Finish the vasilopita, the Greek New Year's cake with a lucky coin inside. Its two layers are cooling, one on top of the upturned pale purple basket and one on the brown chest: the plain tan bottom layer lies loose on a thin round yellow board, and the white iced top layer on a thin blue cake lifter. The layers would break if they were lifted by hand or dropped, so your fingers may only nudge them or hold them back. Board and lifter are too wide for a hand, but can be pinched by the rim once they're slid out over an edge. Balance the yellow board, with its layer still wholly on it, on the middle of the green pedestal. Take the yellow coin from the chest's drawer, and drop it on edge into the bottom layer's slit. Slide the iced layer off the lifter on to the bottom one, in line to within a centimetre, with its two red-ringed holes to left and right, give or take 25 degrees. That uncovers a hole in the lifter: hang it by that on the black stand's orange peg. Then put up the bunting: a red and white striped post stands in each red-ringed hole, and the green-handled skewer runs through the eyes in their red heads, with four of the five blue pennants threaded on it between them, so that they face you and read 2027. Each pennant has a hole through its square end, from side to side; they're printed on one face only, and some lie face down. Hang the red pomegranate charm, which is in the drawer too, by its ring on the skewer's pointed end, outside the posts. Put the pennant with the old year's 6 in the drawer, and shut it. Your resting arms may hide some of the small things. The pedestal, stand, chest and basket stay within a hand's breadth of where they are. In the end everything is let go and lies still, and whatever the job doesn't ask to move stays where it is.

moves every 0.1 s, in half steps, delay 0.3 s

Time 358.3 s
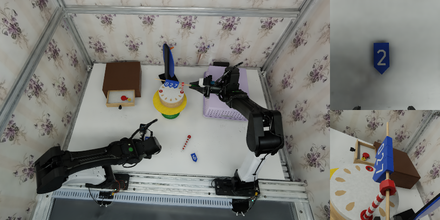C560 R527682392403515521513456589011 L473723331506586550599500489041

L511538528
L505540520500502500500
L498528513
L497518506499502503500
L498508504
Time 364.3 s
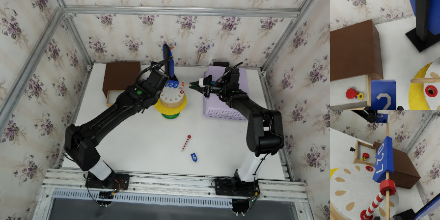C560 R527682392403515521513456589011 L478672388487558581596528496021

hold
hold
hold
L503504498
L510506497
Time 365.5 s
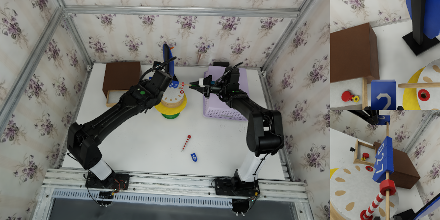C560 R527682392403515521513456589011 L481672388487556582596527497021

L504502500
hold
hold
hold
hold
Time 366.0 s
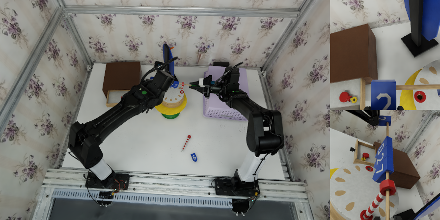C560 R527682392403515521513456589011 L483672388487556582596527497021

L508506498
L514510497
L524514498498498501500
L529516497
L531516498
L530516496
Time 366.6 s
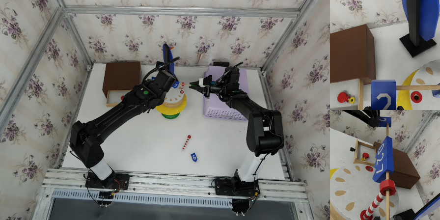C560 R527682392403515521513456589011 L485673388487556582596526497021

L530516496
L530518496
L530518496499500503500
L530518496
L519516496
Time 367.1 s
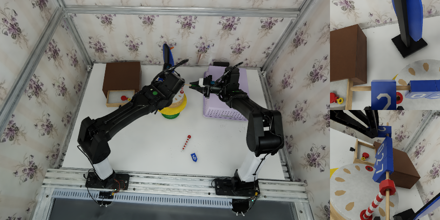C560 R527682392403515521513456589011 L493675388487555582597526497021

L510512497
L498510497
L496510498
L496510498
L496510498
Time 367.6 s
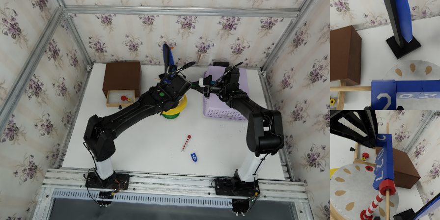C560 R527682392403515521513456589011 L498676388487554583597526498021

L496510498
L496508498
L496508498
L496508498
L498508497
L498508497
L498508497
L493510495496500505520
L492512493494500506520
L491496475492498507513
L496472461495498503500
L491460440488502500500
L485454426483502498500
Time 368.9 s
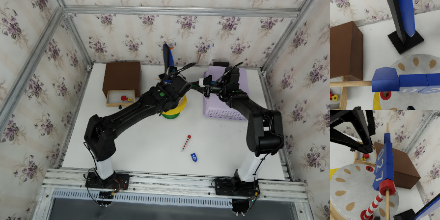C560 R527682392403515521513456589011 L496679386484558580595531497040

L469464386462506499500
L461464347446508494500
L484478327433514488500
L504498322424516484500
L538540345422518485500
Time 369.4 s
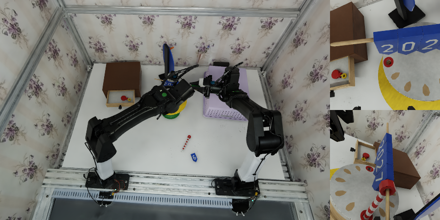C560 R527682392403515521513456589011 L495677374482568571593535489040

L561572366423520486500
L583602395428520491500
L597618417432520490500
L602622437439518491500
L606622451446518490500
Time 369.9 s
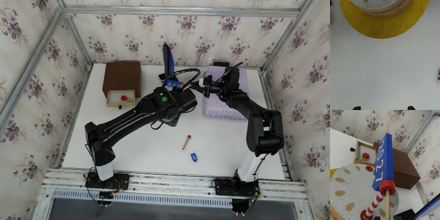C560 R527682392403515521513456589011 L499682346492593537592521466040

L602620469453516490500
L603614483460514491500
L585582495472510488500
L567556501482508489500
L542520501491506489500
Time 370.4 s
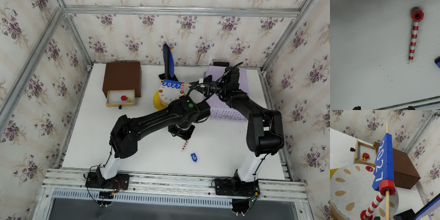C560 R527682392403515521513456589011 L515710336489599500588510454040

L529498502498506488500
L518490499498504489500
L515490498499504491500
L515490498499504491500
L514490501499504491500
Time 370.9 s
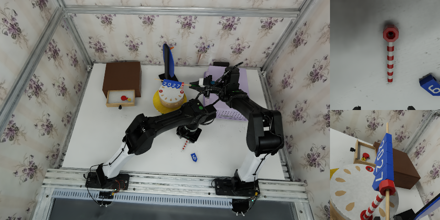C560 R527682392403515521513456589011 L523721336489599491587505452040

L514490501499502491500
L512492500500502493500
L507494500
L503494501
L500494500
L498494501
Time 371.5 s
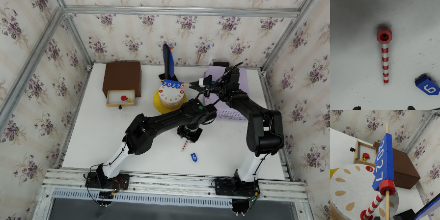C560 R527682392403515521513456589011 L525721336492599491587503451040

L498494501
L498494501
L499494498
L500494500
L498494501
L498494501
L499494498
L499496498
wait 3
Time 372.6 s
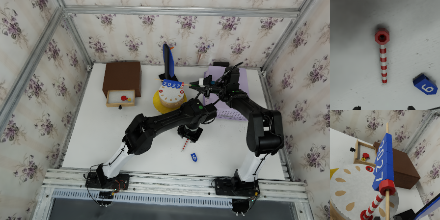C560 R527682392403515521513456589011 L525720336493599491587502450040

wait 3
L509528511502498499494
L520552523502496496494
L523572528502496496488
L521586529500496500491
L512594525498496504495
L506594522497496506500
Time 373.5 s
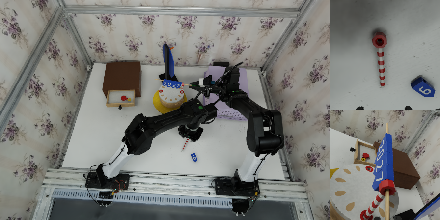C560 R527682392403515521513456589011 L527721337497600493587500450031

L499584514497496506500
L499576510497498506500
L495562507497498506500
L491550505495498507500
L491542505495498507500
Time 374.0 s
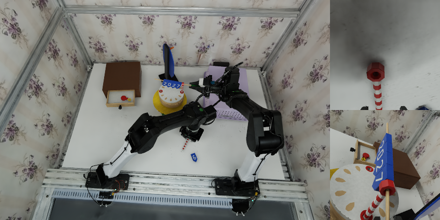C560 R527682392403515521513456589011 L529730340496600493588500452027

L490540503497498506500
L492540502497498506500
L492540502497498506500
L493536504497498506500
L493536504497498506500
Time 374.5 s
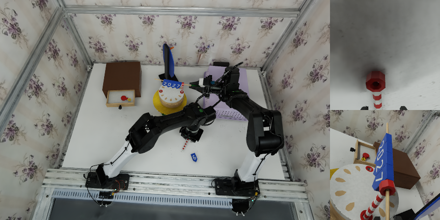C560 R527682392403515521513456589011 L529733341496600493588500452027

L492532502497498506500
L494522501
L497508499
L498502501
hold
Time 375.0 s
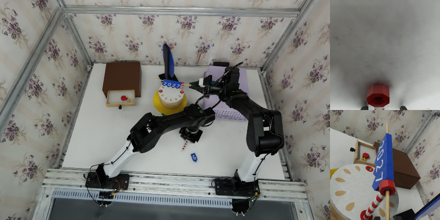C560 R527682392403515521513456589011 L528737341494599491588501452027

L500502500500500500494
L500502500500500500494
L498502501501500502488
L498502501501500502489
L498502501501500502491
L498502501501500502494
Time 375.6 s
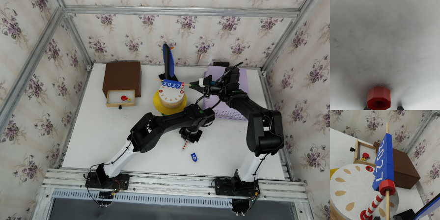C560 R527682392403515521513456589011 L528737341494599491588501452017

L498502501501500502495
L498502501501500502495
L498502501501500502495
L498502501501500502504
hold
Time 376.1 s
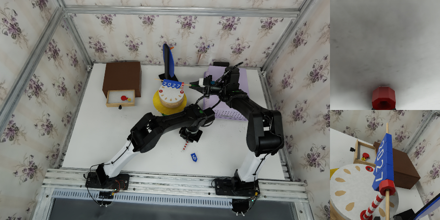C560 R527682392403515521513456589011 L528737341494599491588501452008

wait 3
R502502499496502498490 L491472492499502503500
R501504497494502494490 L483440482
R502502496496502493490 L465400476503508494500
R502500499495502491490 L460360474508514482500
R502498499497502490490 L442324476515522466500
R501498497497500490490 L438304480521530456500
R500496496498500492490 L426314487522534450500
R500494496498500492490 L422330496522538450500
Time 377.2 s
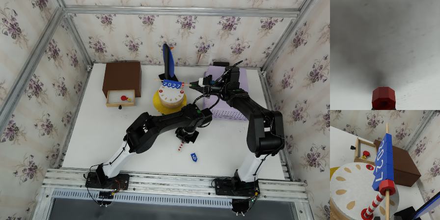C560 R527682392404518522512457590011 L521730338490599491587504450008

R500492496498500492490 L420344502522544446500
R500490496499500491490 L424348500524550442500
R499488494499500491490 L429348501528560433500
R499488494499500491490 L436344505531568425500
R500484496499500491490 L442346519541574414500
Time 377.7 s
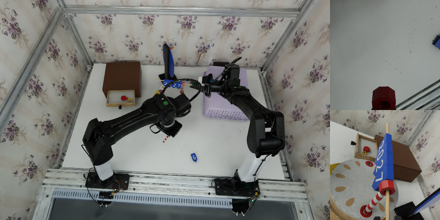C560 R527681392405522522511458590011 L503698337514599505576492436008

R499480498502500492490 L446348531550580407500
R498480497504498495490 L449364557562580402500
R495482496 L457372578573580398500
R496486493 L470404605577574401500
R494488494 L482426626579568404500
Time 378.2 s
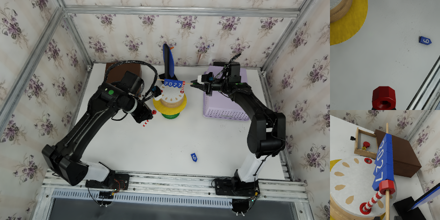C560 R528680393407527524511458590011 L482674346554583513552479417008

R494488494 L500460636571556415500
R495488496 L510480637567546425500
R495488496 L527490620554532441500
R495488496 L537492608543522455500
R495490496 L539474577534512467500
